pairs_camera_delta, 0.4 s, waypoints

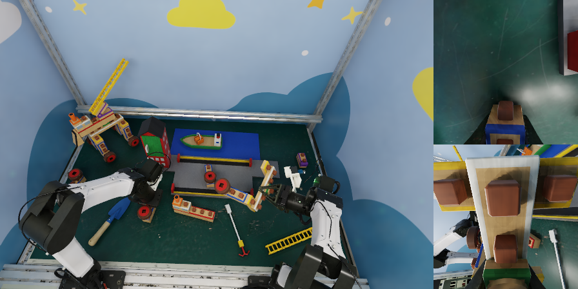R 157 159 783, -84 -21 50, 35 49 80, 31. L -254 229 939, 4 48 87, 98 17 -14, 31. Camera 901, 3 -62 -78

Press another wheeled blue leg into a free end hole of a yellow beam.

R: position x=-34 y=+6 z=-5 rotation rx=-2.5 ry=-1.9 rz=-7.0 grip=-31 | L: position x=-5 y=-19 z=-33 rotation rx=-0.9 ry=-1.1 rz=+0.7 grip=-31
